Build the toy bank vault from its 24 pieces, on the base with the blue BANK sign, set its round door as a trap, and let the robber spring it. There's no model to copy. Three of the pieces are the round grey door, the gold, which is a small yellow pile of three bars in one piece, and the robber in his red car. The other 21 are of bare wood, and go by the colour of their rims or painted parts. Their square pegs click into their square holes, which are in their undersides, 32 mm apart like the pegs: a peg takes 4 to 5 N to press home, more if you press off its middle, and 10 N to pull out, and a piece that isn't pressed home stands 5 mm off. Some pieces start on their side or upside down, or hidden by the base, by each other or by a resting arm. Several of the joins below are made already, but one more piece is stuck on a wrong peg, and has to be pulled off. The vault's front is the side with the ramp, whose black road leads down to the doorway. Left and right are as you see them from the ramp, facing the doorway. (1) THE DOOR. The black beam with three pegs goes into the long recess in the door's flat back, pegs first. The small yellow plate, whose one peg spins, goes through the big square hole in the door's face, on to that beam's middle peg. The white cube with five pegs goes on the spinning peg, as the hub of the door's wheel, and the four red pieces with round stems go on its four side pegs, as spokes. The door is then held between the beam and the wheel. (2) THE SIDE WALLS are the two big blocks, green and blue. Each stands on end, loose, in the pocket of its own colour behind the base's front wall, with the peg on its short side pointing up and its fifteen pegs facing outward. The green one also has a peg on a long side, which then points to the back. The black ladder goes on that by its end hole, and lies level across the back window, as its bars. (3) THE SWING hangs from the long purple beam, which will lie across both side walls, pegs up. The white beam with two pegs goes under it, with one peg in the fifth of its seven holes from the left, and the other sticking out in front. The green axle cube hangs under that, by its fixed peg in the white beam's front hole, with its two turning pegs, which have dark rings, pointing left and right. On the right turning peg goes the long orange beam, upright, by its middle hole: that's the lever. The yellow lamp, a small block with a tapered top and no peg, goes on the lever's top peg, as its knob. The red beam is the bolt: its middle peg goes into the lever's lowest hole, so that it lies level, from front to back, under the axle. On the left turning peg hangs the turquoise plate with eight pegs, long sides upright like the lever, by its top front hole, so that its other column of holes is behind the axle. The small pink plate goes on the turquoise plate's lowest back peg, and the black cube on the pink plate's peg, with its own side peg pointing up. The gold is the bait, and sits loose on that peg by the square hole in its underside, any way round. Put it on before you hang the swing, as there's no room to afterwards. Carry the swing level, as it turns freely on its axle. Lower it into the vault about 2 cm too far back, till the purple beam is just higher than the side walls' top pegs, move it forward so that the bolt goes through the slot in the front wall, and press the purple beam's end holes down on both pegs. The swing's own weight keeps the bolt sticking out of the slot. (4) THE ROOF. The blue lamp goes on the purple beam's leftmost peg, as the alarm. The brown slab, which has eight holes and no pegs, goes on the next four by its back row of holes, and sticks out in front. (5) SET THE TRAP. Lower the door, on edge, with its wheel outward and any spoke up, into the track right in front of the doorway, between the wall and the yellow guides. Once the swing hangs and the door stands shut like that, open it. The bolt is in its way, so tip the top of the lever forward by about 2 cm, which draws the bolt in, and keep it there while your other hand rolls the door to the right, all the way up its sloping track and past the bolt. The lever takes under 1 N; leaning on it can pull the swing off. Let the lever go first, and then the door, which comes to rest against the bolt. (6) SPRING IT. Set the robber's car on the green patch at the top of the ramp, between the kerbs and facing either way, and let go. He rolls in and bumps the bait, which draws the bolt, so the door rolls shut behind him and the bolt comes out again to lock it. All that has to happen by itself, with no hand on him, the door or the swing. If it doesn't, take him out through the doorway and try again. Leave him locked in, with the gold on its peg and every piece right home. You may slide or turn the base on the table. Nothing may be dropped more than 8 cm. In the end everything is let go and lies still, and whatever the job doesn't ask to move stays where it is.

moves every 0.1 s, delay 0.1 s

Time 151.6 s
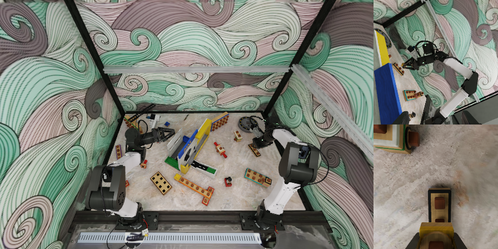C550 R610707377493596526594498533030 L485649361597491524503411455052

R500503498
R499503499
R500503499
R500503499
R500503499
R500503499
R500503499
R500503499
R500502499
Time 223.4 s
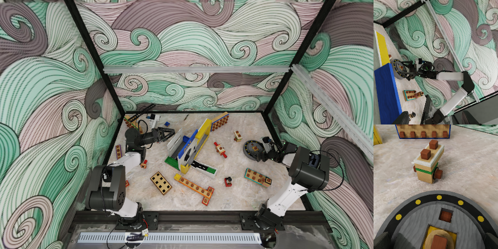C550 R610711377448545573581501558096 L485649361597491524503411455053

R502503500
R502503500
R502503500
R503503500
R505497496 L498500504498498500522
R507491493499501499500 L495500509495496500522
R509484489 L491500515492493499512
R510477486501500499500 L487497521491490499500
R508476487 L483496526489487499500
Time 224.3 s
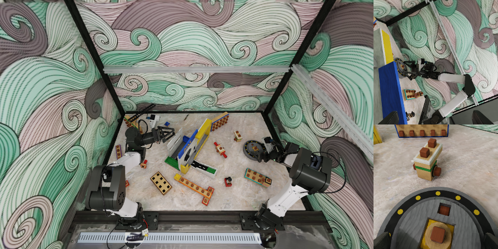C550 R613708375450547573583501556096 L483650364596492528504408462074

R505477487502498501500 L480496529487485499500
R501481488 L476499530484483500500
R498483488500498502500 L474501530482482500500
R489483488498498500500 L472504527481481501500
R482482489496499498500 L471507524480481502500
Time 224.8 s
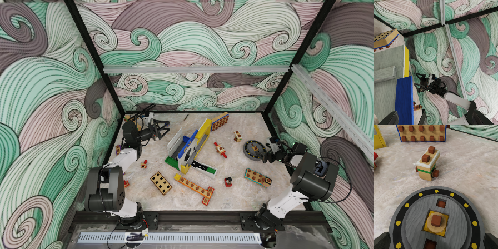C550 R615702371450546573583500556096 L476651374590498544508402480074

R470486488493501496480 L470509520480481502500
R460495487488502495480 L469510517480482503500
R468504488488503497489 L477508511486487502500
R472508491486506497500 L479508507487488502500
R470511492485508496500 L480508504487488502500
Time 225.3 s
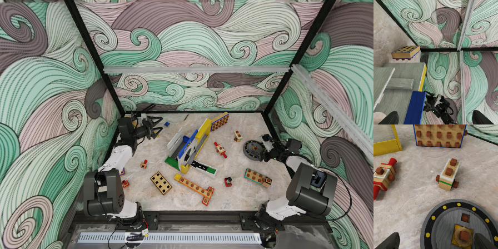C550 R603695368451553570581497559076 L466655381578513561512401506074

R466511491485508495500 L479504503488489503500
R463508492486508494500 L477503502488488503500
R467509492485510494500 L476505500488488503500
R471510493486510494500 L478507498488489503500
R471511492485511494500 L476509496486488503500
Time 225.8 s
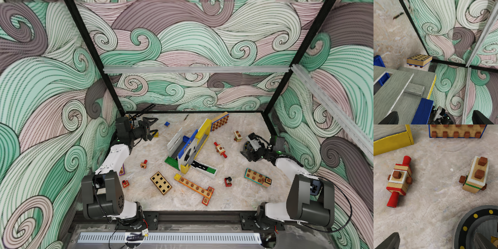C550 R586696366457565562582499557076 L459660382569526568511404525074

R471510493486511493500 L473510494485487504500
R480507496489510494500 L478507494488489503500
R481502499491510493500 L476510490486488503500
R479500501491511493500 L475513488484487503500
R473502502491509492500 L470515484482485503500
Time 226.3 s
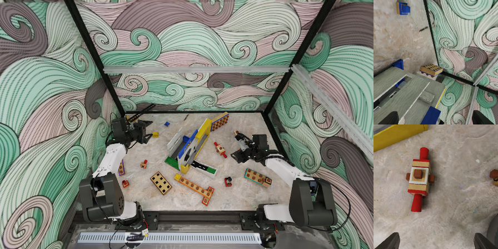C550 R573699363465577553585502553076 L450666380557541571509411545074

R472507501490509493500 L468517481480484503500
R482515504491509493500 L468519477479483503500
R488519506493509494500 L469520474478483503500
R495520510496508496500 L470521471478483502500
R497519513498506497500 L471521469478482502500
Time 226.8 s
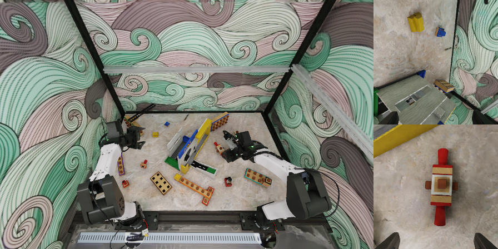C550 R561703362472585545587501550076 L438674374542561568502425566074

R499510514501505498500 L472521466478482502500
R499502513503503499500 L473521464478482502500
R499496511504502500500 L473522461478481502500
R499495510504502500500 L474523459477481502500
R499496510504502500500 L483517468483486501500
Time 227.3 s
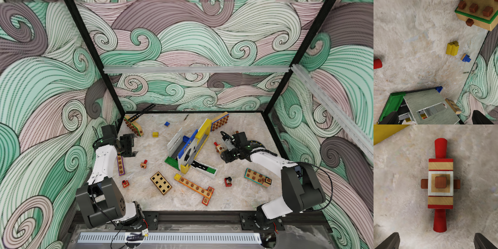C550 R561707363475587543588502547076 L428683363526578558489443582074

R499496509504502500500 L484519465482485500500
R499496509503502499500 L484521462481484500500
R499497508503502499500 L487518466484487500500
R500497508503501499500 L487520461482486500500
R499497507503501499500 L487521457481485500500
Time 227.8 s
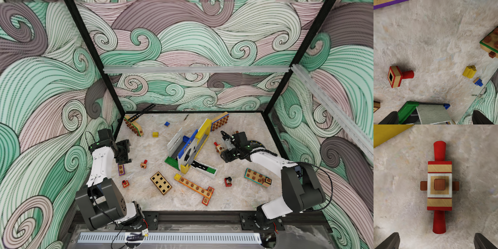C550 R561707364475586544588501547076 L421688354515587546476458587074

R499497507503501499500 L490518463483487500500
R499497507503501499500 L490518459482486500500
R499497507503501499500 L490519455480485501500
R499497507503501499500 L492516461483487500500
R499498507 L494516458482487500500
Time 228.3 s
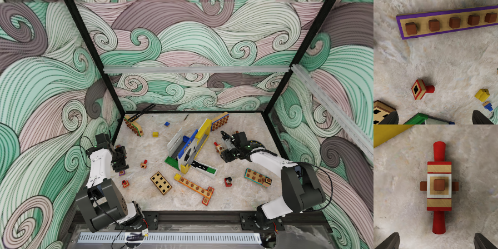C550 R561707364476586545588501547076 L415694342507595531462474589074

R500498506 L494515456482487501500
R500499504 L494516452480486501500
R500501502 L494515450480486501500
L496513453481487501500
L498512456482488501500
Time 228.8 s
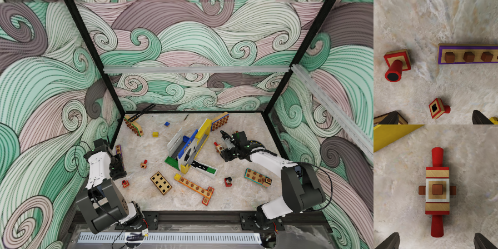C550 R561706365476585547589499547076 L411699331501599516450486586074

L501509465485491500500
L502510471488493499500
L503512475489494499500
L503514476490495499500
L503511480492496499500
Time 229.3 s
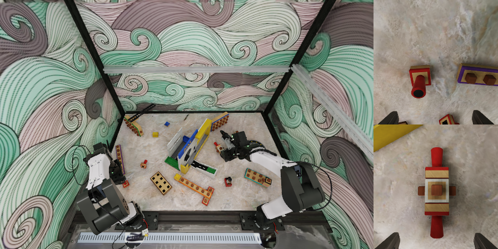C550 R561706365476585547589499546076 L410702324499600507445494583074

L502510484493497499500
L502510487494497499500
L502512488494497499500
L503514488494497499500
L503513488494497499500
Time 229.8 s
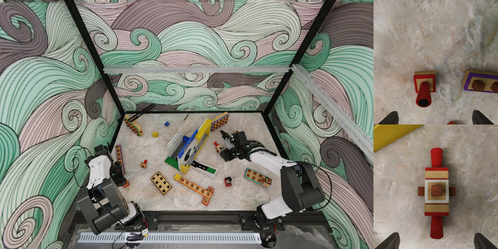C550 R561706366476585547589499546076 L410704323499600506444494583074

L503510488494498499500
L503507488494498499500
L503506488494498499500
L504506487494498498500
L504506487494498498500
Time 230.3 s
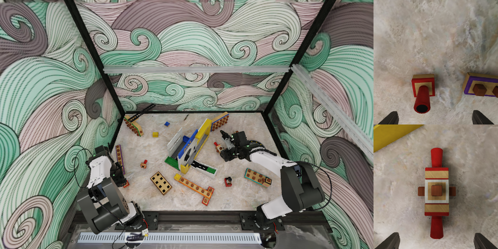C550 R561706366476585547589499546076 L410706324498600506444494583074

L504505487494498498500
L504505487494498498500
L505505487494498498500
L504505487494498498500
L504505487494498498500
L504505487494498498500
L504505487494498498500
L504505487494498498500
L504505488494498498500
L504503490495498498500
L503502493496499499500
L502501495
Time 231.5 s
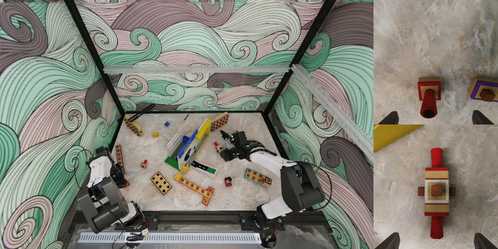C550 R561706366476585547589499546076 L410707322499600503443497582074

L502501495
L502501496
L502501496
L502501496
L502501496
L502501496
L503501496
L502501497
L502500498
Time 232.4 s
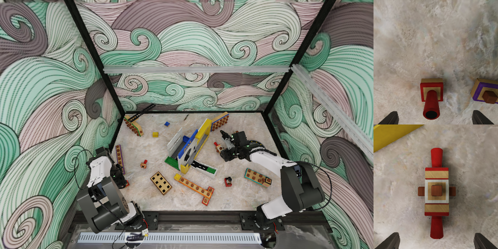C550 R561706366476585547589499546076 L411707321499600502443498582074

hold
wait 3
R499504502 L501505500
R498509504 L501510500
R497512506 L501515500
R496513507 L499516502
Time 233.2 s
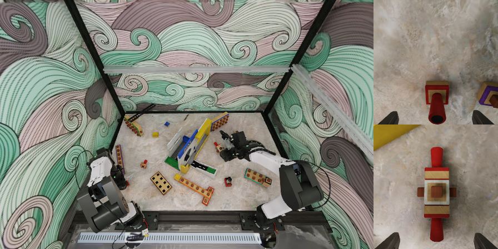C550 R561708366476586546589500546076 L412710319501600499442501582074

R496513508 L497516505
R496513508 L496515506503500501500
R497512508 L496514507503500501500
R498507505 L496509507503500501500
R499506505 L497507507503500502500
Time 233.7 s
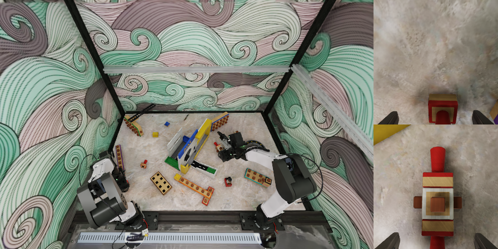C550 R559713369476586546588500547076 L412716319501600498442502582074

R499505505 L497507506503500502500
R499507504 L498508505503500501500
R499507503 L498508505
R499506504 L497507505
R499505503 L498506506
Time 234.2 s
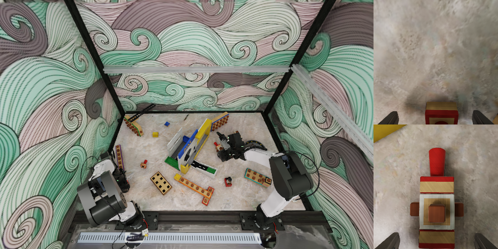C550 R559715370476585546588500547076 L412718319501600499442501581074

R499504503 L498505505
R499502502 L498503505
L498502505
L499501504
L499501504
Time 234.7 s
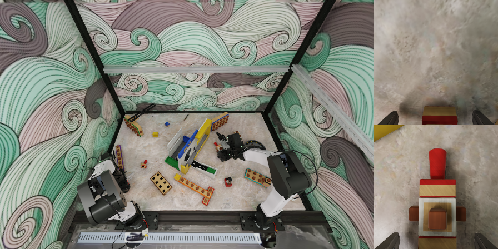C550 R558716371476585546588499547076 L411719319500600499442501581074

L499501504
L499501504
L499501503
L499501503
L499501503
L499500503
L499500503
L499500503
L499500503
R500500499499500500460 L499500503501501500460
R500500499499500500460 L499500503501501500460
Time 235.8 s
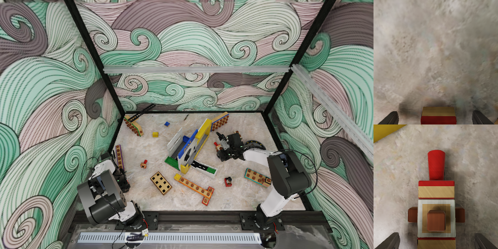C550 R558716371476585547589499546058 L411719319500600500442500581056

R500500499499500500460 L500500503501501500460
R500501499499500500463 L499500503501501500464
R501501499499500500470 L499500503502501500469
R501501499499500500470 L499500503502501500469
R501501499499500500470 L499500503501501500469
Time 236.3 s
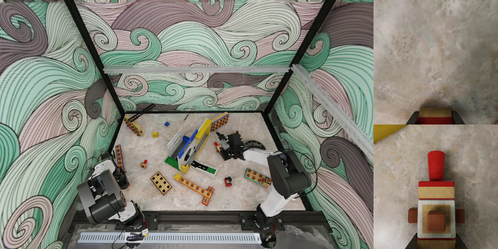C550 R558716371476585547589499546031 L411719319500600499442501582031

R501501499 L499500503
R501501499 L499500503
R500500498 L499500503
R501501498 L499500503
R501501498 L499500503
R501501498 L499500503
R501501498 L499500503
R501501498 L499500503
R501501498 L499500503
L499500503
R500501498 L500500502
R500501498
hold
R500492498 L500492501
R500484498 L500485501
R500471499 L500472503
R499458500502500501490 L502462502501501500490
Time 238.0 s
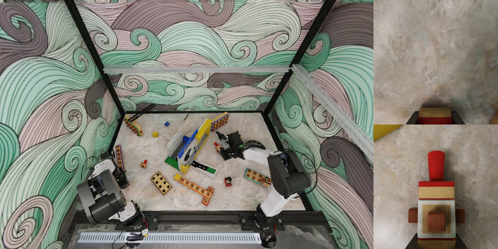C550 R558716370477587543589500546031 L410717321500600500443500582031

R493448497507503503490 L508462506503505498490
R489445492509505504490 L514468510505509496490
R488455489508505504490 L517477509504511495490
R486460487509508504490 L519482512506513495490
R486461486510510505490 L518482516508513495490
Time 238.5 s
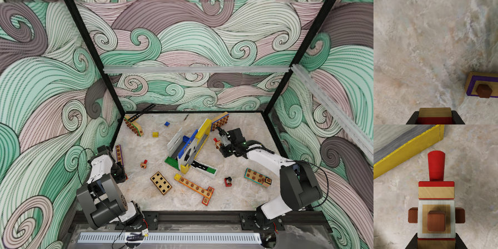C550 R554700368475583549590501544031 L411708325501600506449496586030

R483458483512512506490 L518481519510514495490
R484458481513513507490 L518480522511515496490
R486461481513515507490 L519480522512515496490
R488464482512516507490 L520481522512515496490
R488463482513517508490 L520480523513516496490
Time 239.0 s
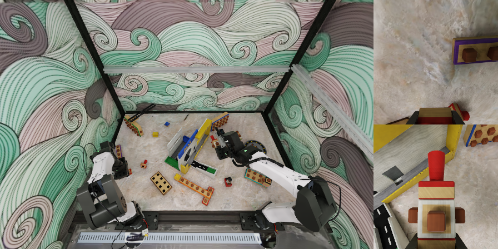C550 R545686360474575561593502537031 L417705332508599514463490593030

R489462483513518508490 L520478525514516497490
R491462485513518508490 L519478524514515497490
R492460486514519508490 L521477525515516497490
R491455487515519509490 L522476526516518497490
R494457492515517509490 L520478523514515497490
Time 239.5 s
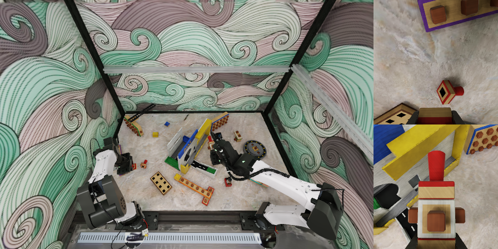C550 R535675349479565573597505524031 L424701340517596524483479596030

R495455492515517510490 L522475524516517497490
R496454491515518509490 L525474525517518496490
R492453488515518509490 L530471527519521496490
R491455488515518509490 L532469528520522495490
R495464491513517507490 L533468527521523495490
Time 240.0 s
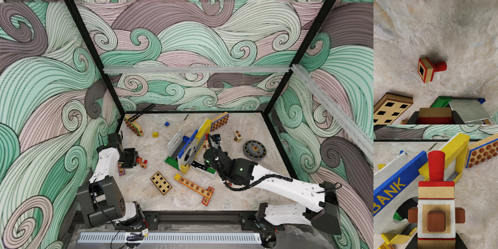C550 R527661343483553583598512513031 L433696348528590533502465594030

R497469492512516506490 L534467525521523495490
R499472494511515505490 L535467523521523495490
R499473495511513505490 L536466522522523495490
R499478497509511504490 L536465520522523495490
R499481499508509503490 L536463518522523495490
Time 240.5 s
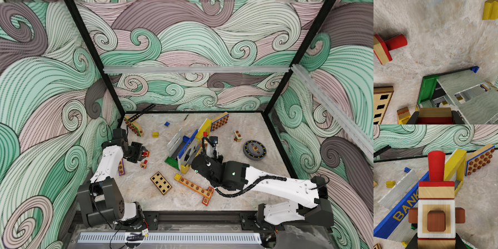C550 R522654338490545589599516503031 L444689355543581540524447582030

R499484501507507502490 L537461517523523495490
R498487502506506502490 L538461515523523494490
R497488502506505501490 L538461512523523494490
R496488502505504501490 L538460510523523494490
R498488502505504501490 L538458509524523494490
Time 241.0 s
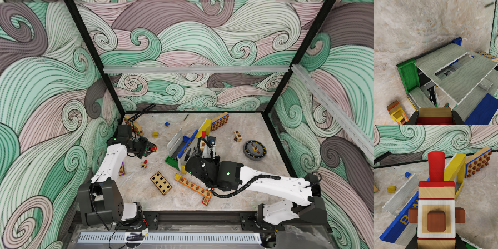C550 R519652338492543590599517500031 L456681359556571542538433563030

R502489502505504501490 L538457507524523493490
R504489501505504501490 L538457505524523493490
R504490501505503501490 L538457502524523493490
R503489501505503501490 L538457500524523492490
R503490502505503501490 L538457498525524492490
